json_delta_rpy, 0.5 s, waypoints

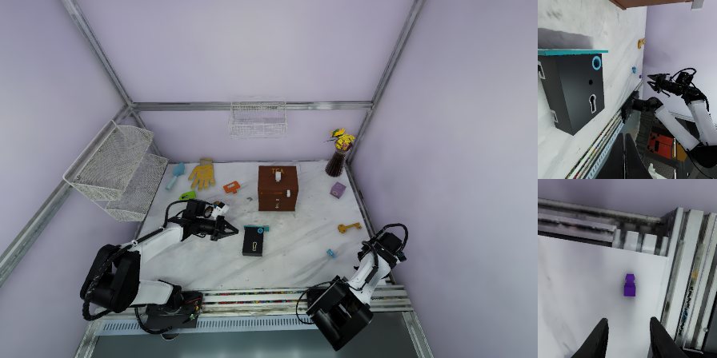R 94 -462 70, 6 -33 -94, -98 -17 0, 39. L 232 78 141, -1 -91 -40, 1 -41 91, 1. Camera -109 -49 904, 63 -2 -78, -3 -100 0

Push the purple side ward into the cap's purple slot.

{"right": {"position": {"x": 1.4, "y": -13.9, "z": -55.1}, "rotation": {"roll": -5.1, "pitch": -0.6, "yaw": -1.9}}, "left": {"position": {"x": 2.3, "y": -0.1, "z": 1.6}, "rotation": {"roll": 0.2, "pitch": -0.8, "yaw": 0.0}, "grip": 0.02}}
